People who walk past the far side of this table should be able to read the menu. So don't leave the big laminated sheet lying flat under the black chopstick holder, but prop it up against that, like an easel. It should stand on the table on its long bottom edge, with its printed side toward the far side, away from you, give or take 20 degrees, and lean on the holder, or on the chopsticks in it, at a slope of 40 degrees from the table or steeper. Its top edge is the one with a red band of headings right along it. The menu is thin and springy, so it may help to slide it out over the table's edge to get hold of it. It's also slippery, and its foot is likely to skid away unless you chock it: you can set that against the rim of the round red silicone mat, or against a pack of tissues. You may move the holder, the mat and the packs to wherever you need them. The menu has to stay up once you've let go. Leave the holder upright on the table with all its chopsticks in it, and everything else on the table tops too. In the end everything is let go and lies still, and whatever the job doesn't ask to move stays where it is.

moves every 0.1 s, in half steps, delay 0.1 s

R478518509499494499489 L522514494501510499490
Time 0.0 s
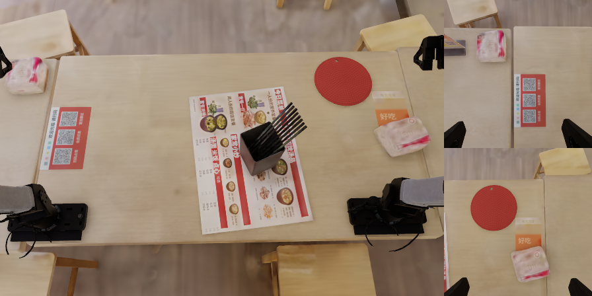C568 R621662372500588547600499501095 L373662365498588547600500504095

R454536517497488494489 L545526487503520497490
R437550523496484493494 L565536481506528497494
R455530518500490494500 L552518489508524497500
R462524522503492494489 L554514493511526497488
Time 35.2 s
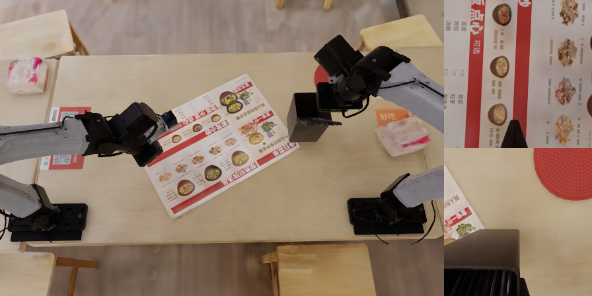C568 R569700362497597525600503502002 L458725342535590524556500417000

L563384559528498455500
L560384559528498458500
L558386561528498458500
L560386559528498458500
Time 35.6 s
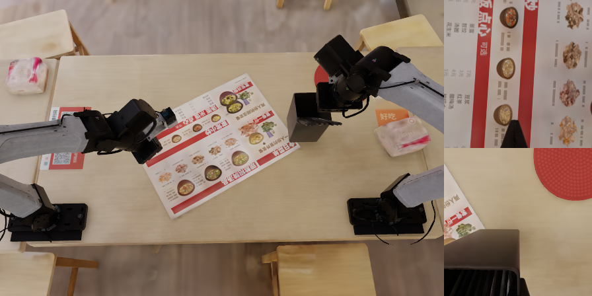C568 R569700362497597525600503502002 L458725344535590525558500418000

L564386555528500458500
L564388552528502458500
L565388550528502458500
L565388550528502458500
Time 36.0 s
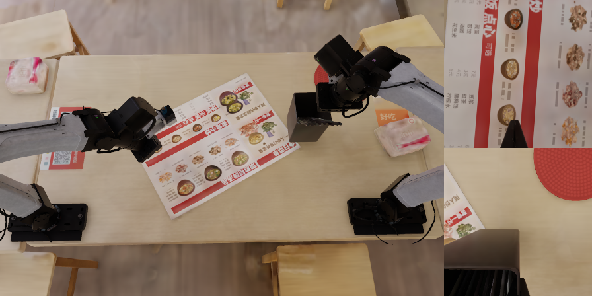C568 R569700362497597525600503502002 L457724344535590525558500419000

L565390550528502458500
L559398545527502460500
L548420537523502467500
L535450524516500477500
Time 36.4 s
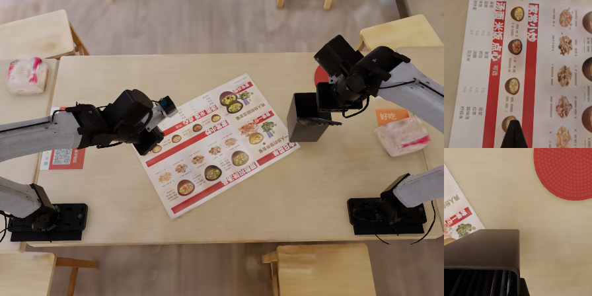C568 R569700362497597525600503502002 L462714349546583532558500418000

L525474518509500484500
L517486511507500490500
L510492507503500494500
L504496504
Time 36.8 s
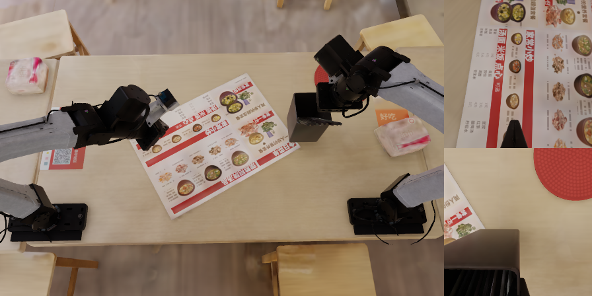C568 R569700362497597525600503502002 L465711351550579535558499418000

hold
hold
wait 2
L508512527497492503500
L516524553495484506500
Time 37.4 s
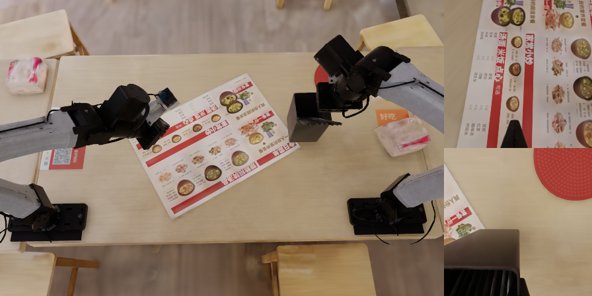C568 R569700362497597525600503502002 L466710352551578535558499418000

L519534567493480507500
L518544572493476510500
L515542572493474510500
L515536572495474509500
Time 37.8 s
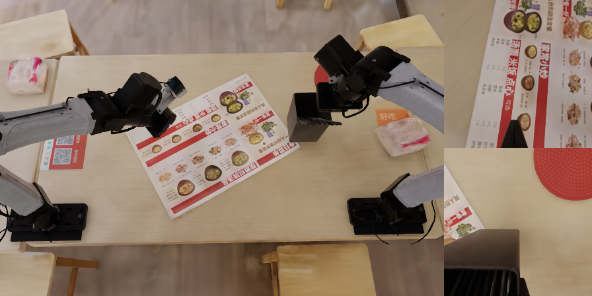C568 R569700362497597525600503502002 L470714361546581537564498423000

L512540575493472510500
L509544575492472512500
L506548569490472513500
L502554565489472514500
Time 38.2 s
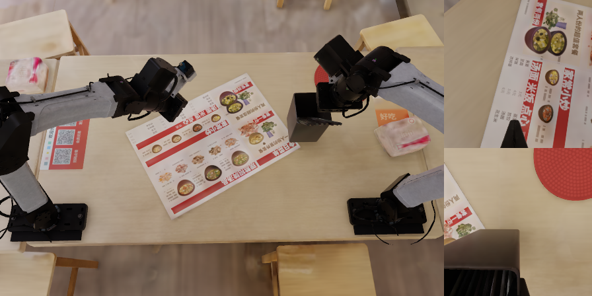C568 R569700362497597525600503502002 L475717375541582540572498431000

L499558565488472516500
L496554551489476514500
L493558543489482514500
L488560530490486513500
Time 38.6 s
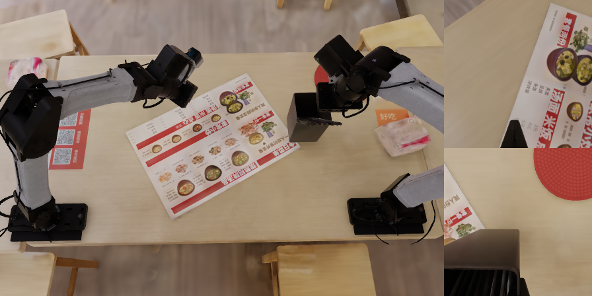C568 R569700362497597525600503502002 L479722386535584542579498439000

L488554522492490512500
L486554517493492510500
L489552514495492511500
L492548514496494510500
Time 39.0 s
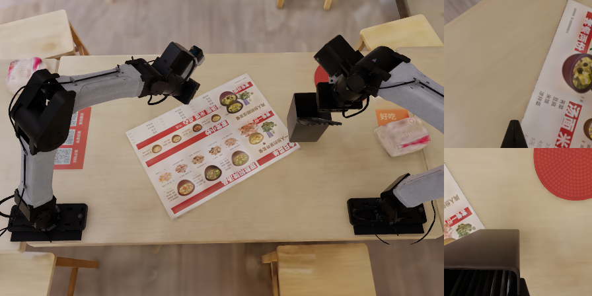C568 R569700362497597525600503502002 L479727391532585541581498441000

L492542512496494507500
L487542505496496507500
L489540503497496506500
L492540500497496506500
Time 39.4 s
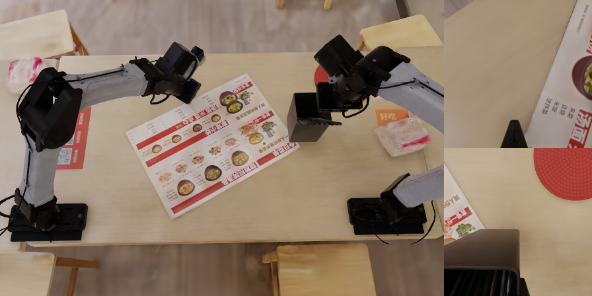C568 R569700362497597525600503502002 L479730393531586541581498442000

L491544497497496506500
L489550495496496507500
L487552493496496507500
L484550491495496509500
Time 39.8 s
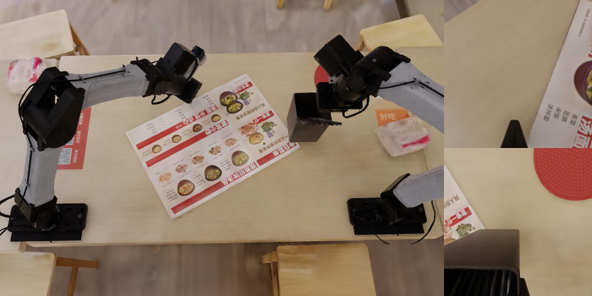C568 R569700362497597525600503502002 L480731394532585542581498442000

L483548489493496510500
L481544488493496510500
L481544488493496510500
L481542488493496510500
